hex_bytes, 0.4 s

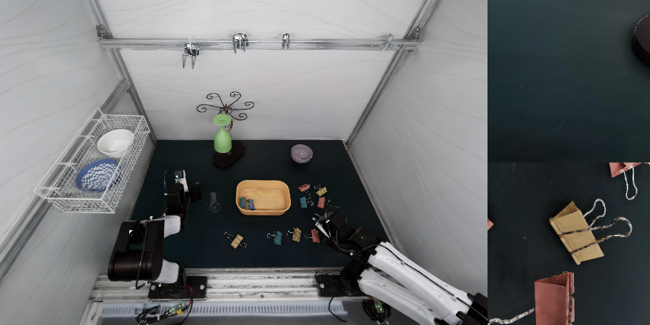R 365 787 311, 25 79 55, 53 -59 60, 1. L -247 778 512, -6 42 90, 99 -7 10, 88. Camera 880, 1 77 64, 100 -1 0

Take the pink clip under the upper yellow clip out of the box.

7996E59207EF814811FFF800800800800800800000
